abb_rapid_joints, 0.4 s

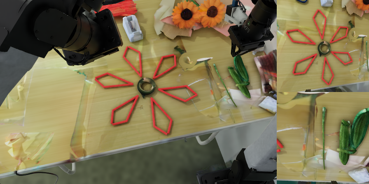R joints -15 106 98 -82 0 -18, 333 -398 156, 0 1 -100, 6 -100 -1, 22. L joints -50 113 139 -85 -8 -52, 304 -11 324, 45 -31 -84, 0 -94 35, 27. Camera -4 1 703, 44 -13 -89, -23 -97 3
T_ROB_R: MoveAbsJ [-14.7,106.2,97.7,-81.7,-0.4,-18.1], vmax, fine, tool0;
T_ROB_R: g_MoveTo 22.2;
T_ROB_L: MoveAbsJ [-49.7,112.5,139.1,-84.5,-8.0,-52.4], vmax, fine, tool0;
T_ROB_L: g_MoveTo 27.2;

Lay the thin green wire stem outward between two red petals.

T_ROB_R: MoveAbsJ [-14.7,105.4,88.9,-73.5,-0.5,-17.9], vmax, fine, tool0;
T_ROB_R: g_MoveTo 21.6;
T_ROB_L: MoveAbsJ [-49.6,113.0,139.3,-84.7,-7.8,-52.5], vmax, fine, tool0;
T_ROB_L: g_MoveTo 27.9;
